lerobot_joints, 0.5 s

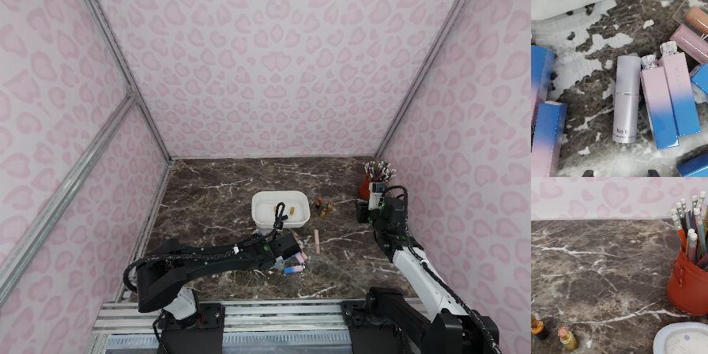R joints -4 56 30 -2 -4 -2, 337 -319 180, 88 0 -47, 0 -100 0, 43. L joints -67 89 57 -40 -20 -46, 182 28 82, 42 -12 -90, -30 -95 -1, 31. Camera -113 63 883, 63 -1 -77, -2 -100 1
{"right_j1.pos": -4.2, "right_j2.pos": 55.5, "right_j3.pos": 30.2, "right_j4.pos": -1.8, "right_j5.pos": -3.6, "right_j6.pos": -1.6, "right_grip.pos": 46, "left_j1.pos": -67.3, "left_j2.pos": 89.4, "left_j3.pos": 56.9, "left_j4.pos": -39.8, "left_j5.pos": -20.3, "left_j6.pos": -45.5, "left_grip.pos": 33}

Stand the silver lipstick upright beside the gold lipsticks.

{"right_j1.pos": -4.2, "right_j2.pos": 55.5, "right_j3.pos": 30.2, "right_j4.pos": -1.8, "right_j5.pos": -3.6, "right_j6.pos": -1.6, "right_grip.pos": 46, "left_j1.pos": -64.1, "left_j2.pos": 96.5, "left_j3.pos": 49.7, "left_j4.pos": -24.3, "left_j5.pos": -17.3, "left_j6.pos": -38.8, "left_grip.pos": 32}
